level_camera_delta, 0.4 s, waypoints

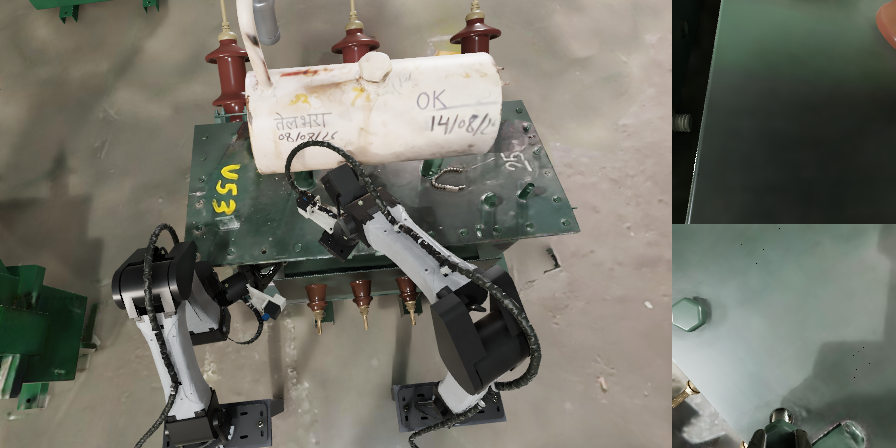R -17 775 283, -31 94 13, 57 8 82, 15. L -152 878 264, 79 22 57, -7 96 -27, 6. Camera 803, -1 92 38, 100 1 0

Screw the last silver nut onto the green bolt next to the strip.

R498512502501500501485 L500501501499500500494
